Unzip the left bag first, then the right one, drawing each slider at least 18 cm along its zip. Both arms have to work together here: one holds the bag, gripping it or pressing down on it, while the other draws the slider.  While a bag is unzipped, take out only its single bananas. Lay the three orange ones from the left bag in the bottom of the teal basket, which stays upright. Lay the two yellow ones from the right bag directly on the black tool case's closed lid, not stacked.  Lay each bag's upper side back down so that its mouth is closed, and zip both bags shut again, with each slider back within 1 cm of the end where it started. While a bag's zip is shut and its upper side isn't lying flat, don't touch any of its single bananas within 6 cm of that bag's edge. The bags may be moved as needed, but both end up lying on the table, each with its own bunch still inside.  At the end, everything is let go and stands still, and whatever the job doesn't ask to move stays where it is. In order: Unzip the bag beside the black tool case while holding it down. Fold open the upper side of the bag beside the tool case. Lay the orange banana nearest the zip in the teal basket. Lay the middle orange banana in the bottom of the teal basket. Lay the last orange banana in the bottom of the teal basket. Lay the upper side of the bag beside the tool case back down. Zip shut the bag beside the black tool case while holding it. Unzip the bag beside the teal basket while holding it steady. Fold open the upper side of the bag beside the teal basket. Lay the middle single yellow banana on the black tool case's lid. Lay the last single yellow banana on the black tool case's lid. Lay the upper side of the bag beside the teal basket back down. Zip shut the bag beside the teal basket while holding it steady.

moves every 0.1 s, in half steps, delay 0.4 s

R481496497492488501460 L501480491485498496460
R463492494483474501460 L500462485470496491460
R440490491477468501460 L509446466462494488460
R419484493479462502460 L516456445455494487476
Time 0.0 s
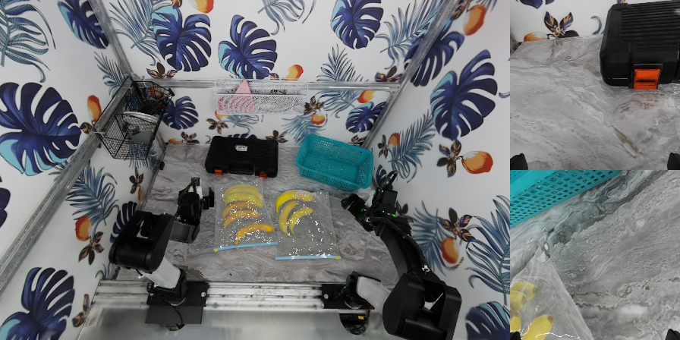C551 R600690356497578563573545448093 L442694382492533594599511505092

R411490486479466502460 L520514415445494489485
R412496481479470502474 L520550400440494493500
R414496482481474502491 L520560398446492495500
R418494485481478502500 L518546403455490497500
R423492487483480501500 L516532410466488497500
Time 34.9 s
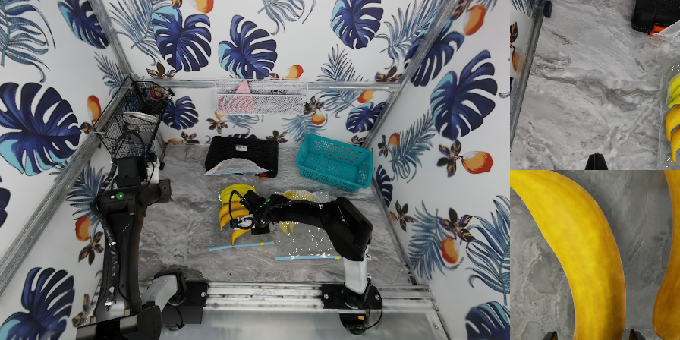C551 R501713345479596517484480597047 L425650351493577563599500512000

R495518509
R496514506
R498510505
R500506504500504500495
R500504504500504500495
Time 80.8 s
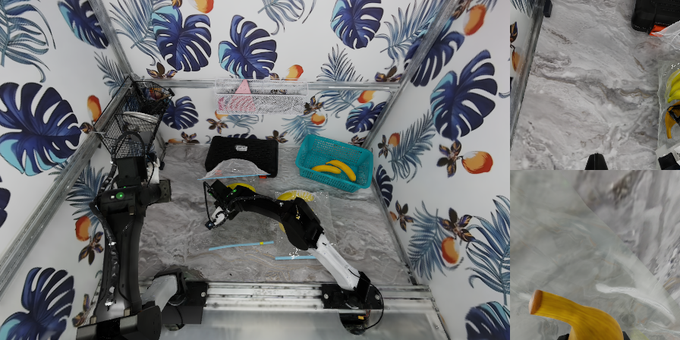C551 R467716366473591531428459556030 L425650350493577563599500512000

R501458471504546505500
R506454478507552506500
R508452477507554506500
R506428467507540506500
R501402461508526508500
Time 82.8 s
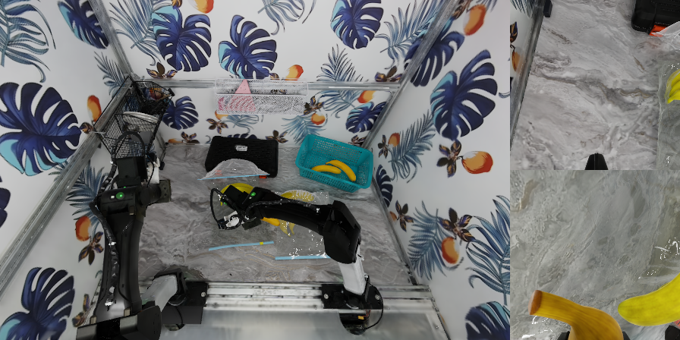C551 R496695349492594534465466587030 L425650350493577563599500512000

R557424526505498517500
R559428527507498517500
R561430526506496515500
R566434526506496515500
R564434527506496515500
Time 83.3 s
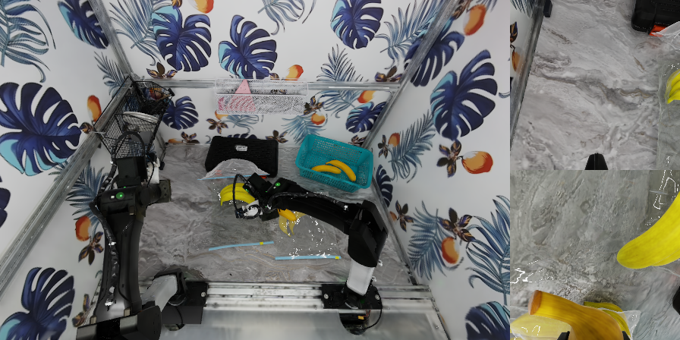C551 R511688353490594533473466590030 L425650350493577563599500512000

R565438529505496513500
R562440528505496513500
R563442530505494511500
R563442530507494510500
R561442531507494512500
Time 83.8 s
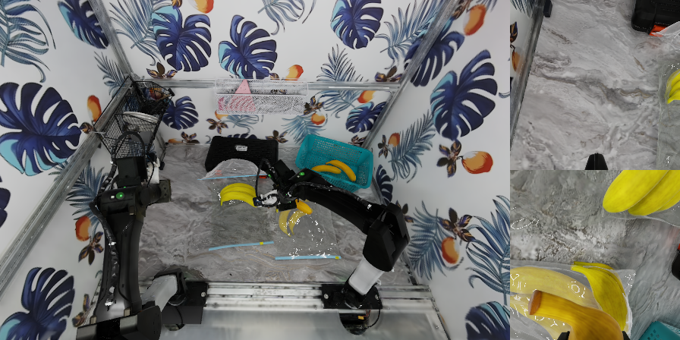C551 R527683360487594532479466592030 L425650350493577563599500512000

R558436534510494513500
R556434539510494513500
R554430544512494512500
R551432548512492512500
R551442548509492511500
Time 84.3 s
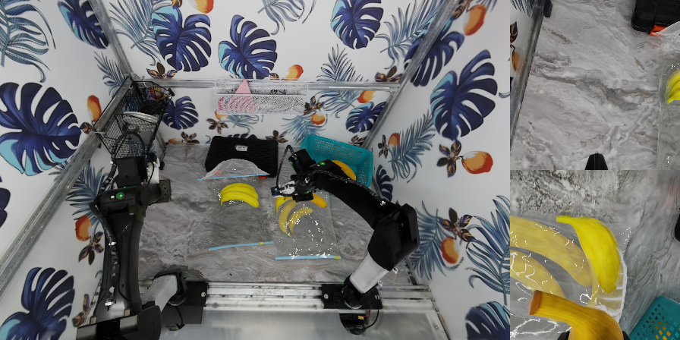C551 R542681368487595529484469594030 L425650350493577563599500512000

R551456548507492510500
R552462550506494508500
R550462551507494510500 L525490509
R549460553508494509500 L550480516
R547462554508494509500 L569468525
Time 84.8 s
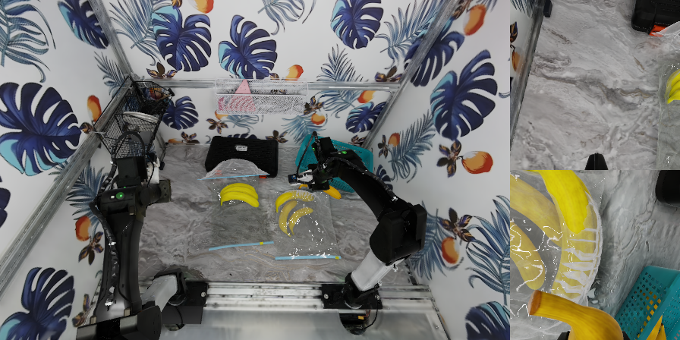C551 R557676377484594530489468594030 L425650350493577563599500512000

R548466556506494508500 L565464525498492501500
R546470557506496508500 L556466524498486501500
R546472557506496508500 L552470521496484502500
R545476555506496508500 L552472519496482502500
R543478555506498508500 L552472519496482502500
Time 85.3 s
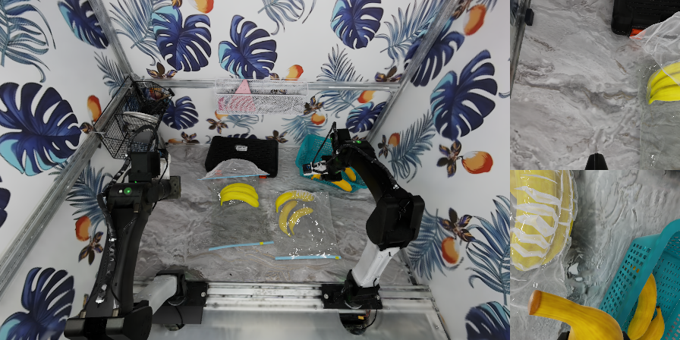C551 R571676388482594529493469595030 L435646354497577564600499505000

R541484556506498508500 L552474519496484502500
R540490557506498508500 L551474522495484504500
R536498554505500511500 L552476521495484504500
R534504553505500511500 L554476520495486504500
R517492534506498508500 L527488508495486504500
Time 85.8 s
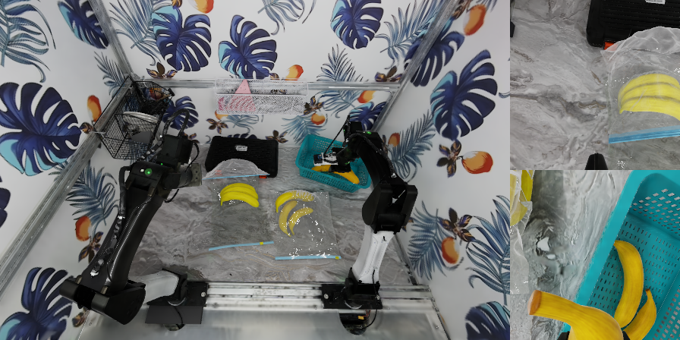C551 R584679400481594529498470596030 L451639360498577564600498506000

R510496528506498508500 L502498499496488506500
R504496524506498508500 L485506491494490507500
R504496529508500508500 L482504494497492508500
R501490523509500505500 L488502497498492505500
R499490518509500505500 L488502498498494505500
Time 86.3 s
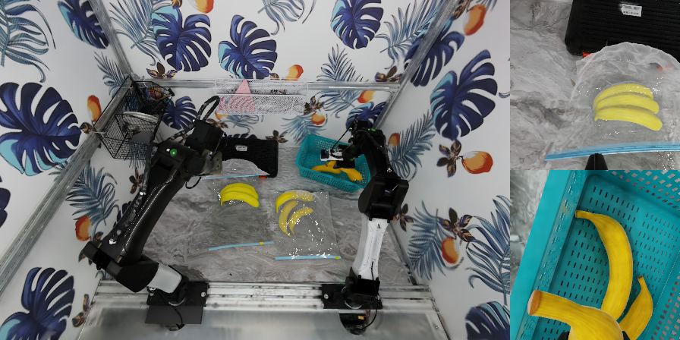C551 R593686410478594527503473596030 L465634365497578563600497508000

R495484519511500506500 L491500499500496504500
R494488518511500506500 L496502500
R496494515509500505500
R496496515507502506500
R496492517509502505500
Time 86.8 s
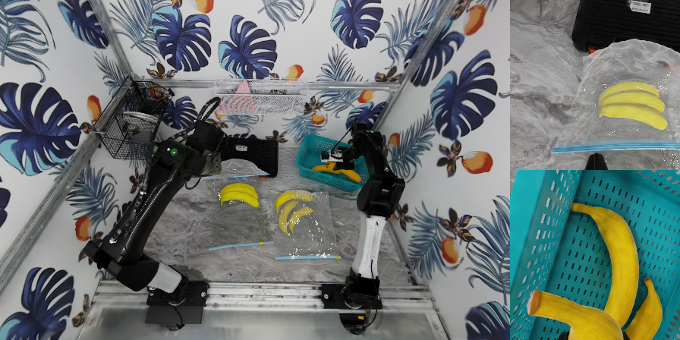C551 R595691412477594526505474597030 L463634364494578562599499511000

R496494515509502505500
R495494513507502506500
R495486513509502505500
R494478516509500505500
R492476512509500505500
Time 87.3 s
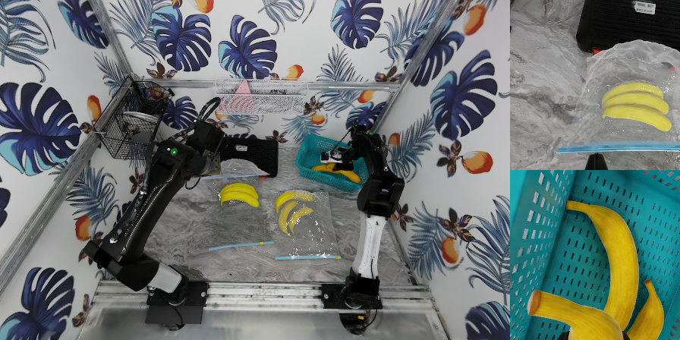C551 R596694413476593527506474596030 L462634364492578562599501512000

R492472512509500505500
R492470512509500505500
R492470512509500505500
R494472511510500504500
R496474510508500503500
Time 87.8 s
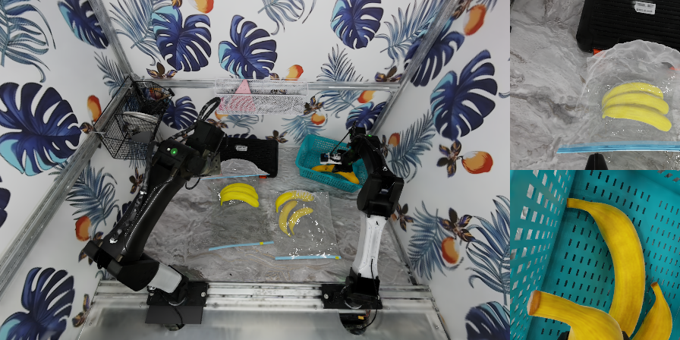C551 R596697414476594526507475597030 L462634364492578562599501512000

R498478505507500501500
R499480503
R501484502
R502486499
R502486499
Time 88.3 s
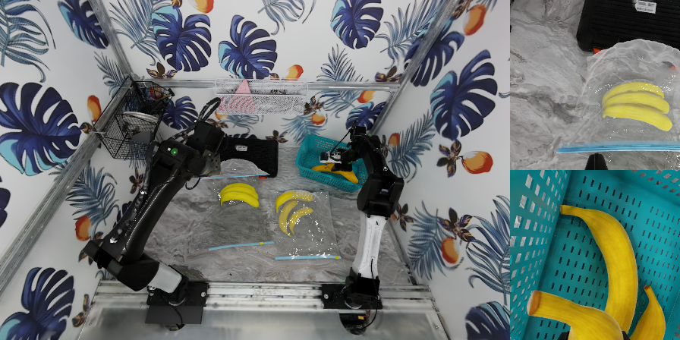C551 R595695415474592528507473596030 L462634364492578561599501512000

R502486499
R501490497
hold
R499506498
R499508498
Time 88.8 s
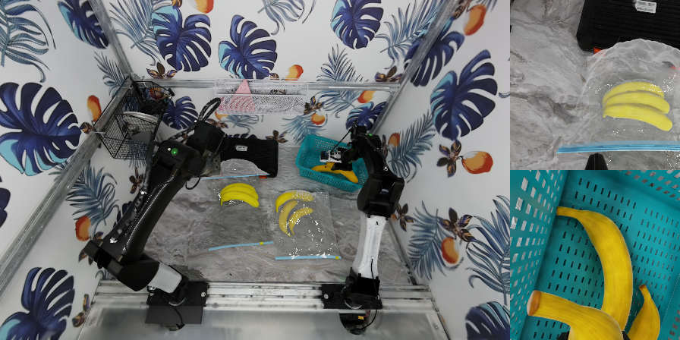C551 R595694415474592530508471596030 L462635364492578561599501512000

R499508498
R499508498
R499508498
R500506500
hold
hold
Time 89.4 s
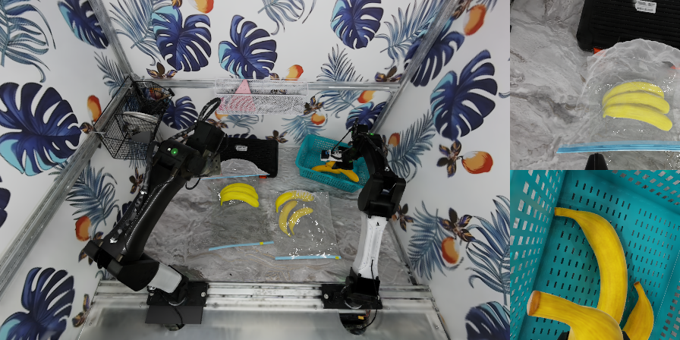C551 R595692415474592531508470595030 L462635364492578561599501512000

hold
R493520514496500500500
R485538526493498499500
R481558528491498499500
R482582514485498500500
R482592499480498500500
R487586499484498498500
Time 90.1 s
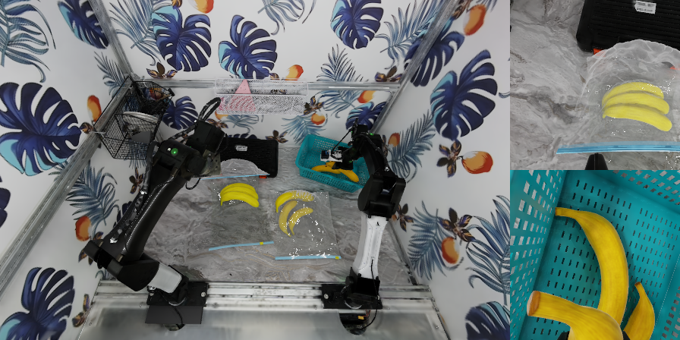C551 R595692416474591531508470595030 L462634364492578562599501512000

R491564499488500498500
R494548501493500499500
R493538499
R492540497495500498500
R493538494493500499500
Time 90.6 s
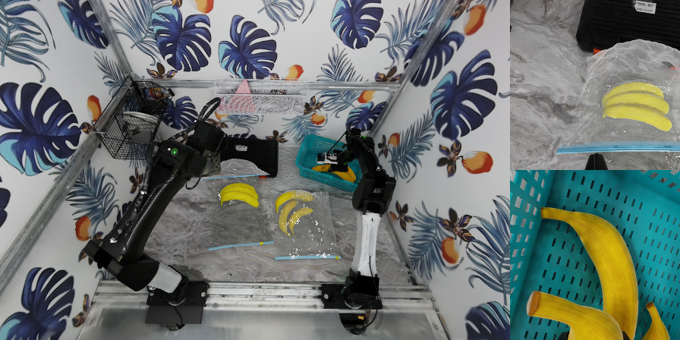C551 R594703419473593526507475597030 L462634364492578562599501512000

R492530497495498498500
R493520499497498497514
R493520499497498497514
R493520499495498498510
R492520497
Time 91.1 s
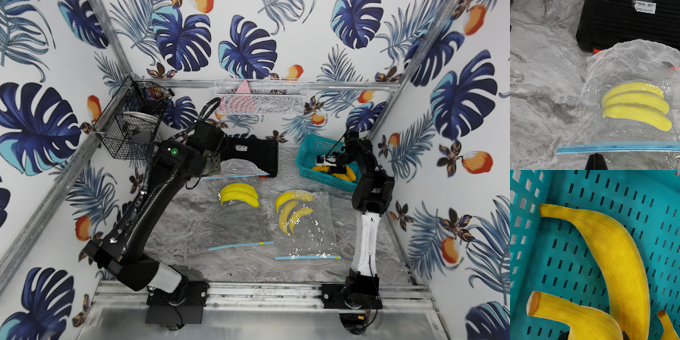C551 R594707419473593525507476597030 L462634364492578562599501512000

R494520496
R496518495
R499492492497500499505
R502466488499500498505
R502422488508500499511
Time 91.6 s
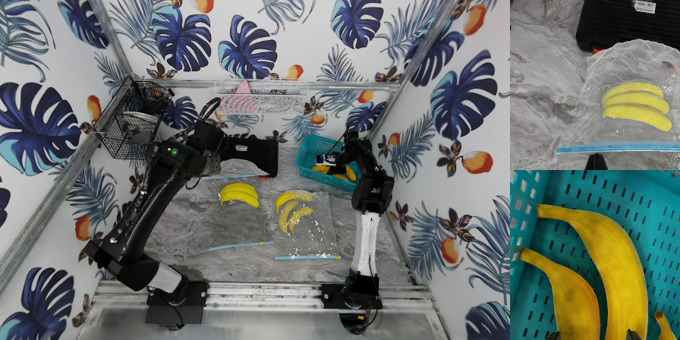C551 R593707420473593525507475597043 L462634364492578562599501512000

R501382491517500499509
R501338497530500498505
R502354499528500499500
R502348499530500500500
R500402496520500500500
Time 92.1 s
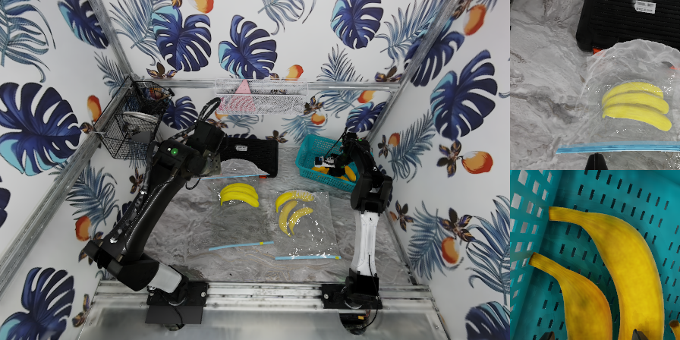C551 R593708418473594522506479597052 L462634364492578562599501512000

R500438496512500502500
R501454497510500502500
R501458497510500502500
R502458499510500502500
R501458497510500502500
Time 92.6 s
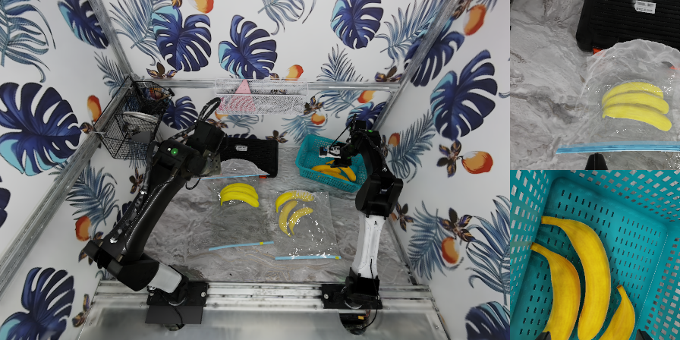C551 R593688418475591534506466594055 L462634364492578562599501512000

R499462498507500501500
R497472499505500502500
R498490501
hold
hold
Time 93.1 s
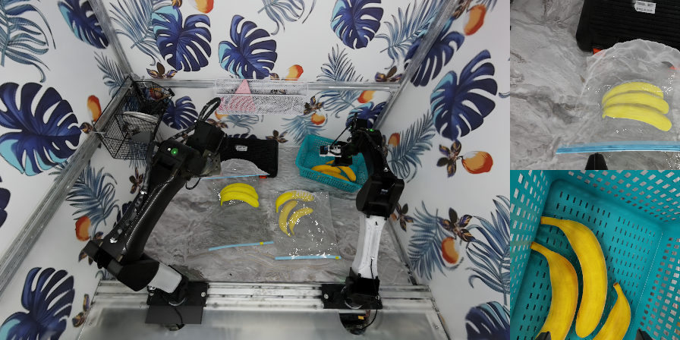C551 R593685418475590536506464593055 L462634364492578562599501512000

hold
hold
hold
R503506501
R502508499
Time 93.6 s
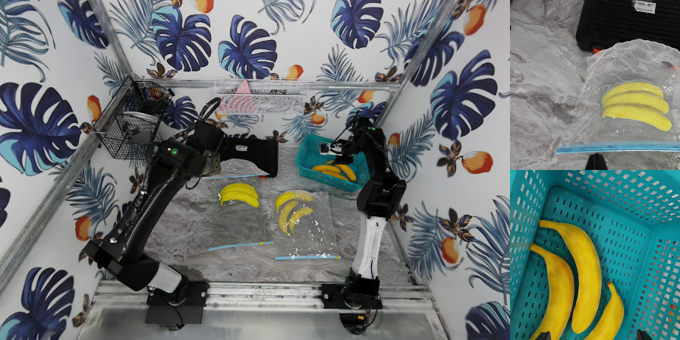C551 R592682418474589538506463593055 L462634364492578562599501512000

R502508499
R502508499 L523500508
R502508499 L546500515
R502508499 L564502523499498498500
R502506499 L564500523
R502506499 L556498520498492501500
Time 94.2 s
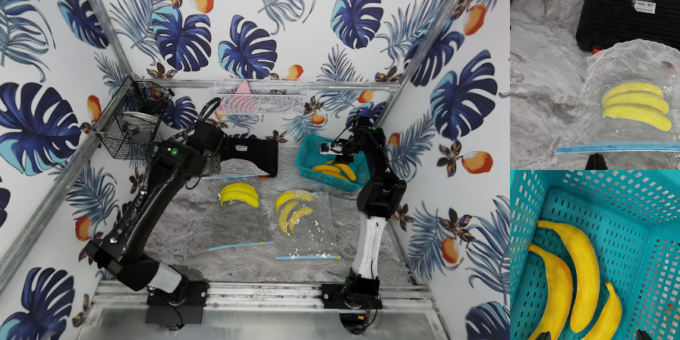C551 R592682418474589538506462592055 L462635364492578561599501512000

R502506499 L554498518499492503500
R502506499 L550504520497492503500
R500506500 L545512520496492506500
R502506499 L522534526496492506500
R500506500 L500554530498492505500
